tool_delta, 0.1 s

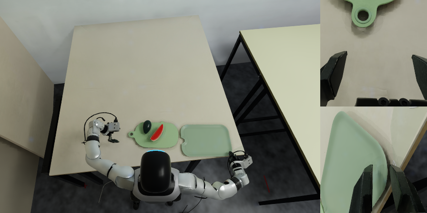R 440 1127 322, 4 56 82, 39 75 -53, 20. L -239 1071 421, 57 82 1, 5 -2 -100, 81. Camera 1154, 1 87 50, 100 -1 0

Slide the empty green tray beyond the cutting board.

R499506506498500500499 L500500500500500500501
